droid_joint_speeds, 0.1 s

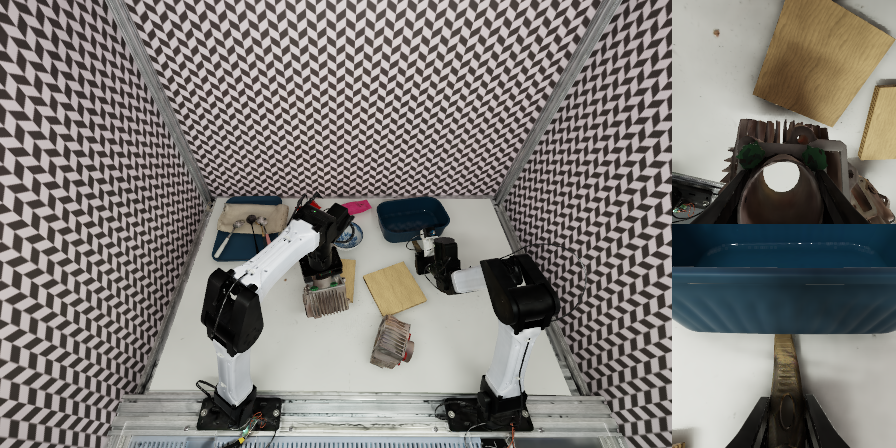R joints 9 114 48 28 -1 -1, 468 -223 15, 77 15 -62, 19 -98 0, 23. L joints -34 109 101 -81 -2 -53, 302 108 152, 2 1 -100, 32 -95 -1, 54. Camera -115 61 899, 63 1 -78, 0 -100 -1

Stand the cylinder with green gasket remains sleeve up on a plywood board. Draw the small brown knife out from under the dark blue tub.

[0.00, 0.00, 0.00, 0.00, 0.00, 0.00, 0.90, 0.17, 0.71, 1.10, -0.28, 0.00, -0.36, 0.54]
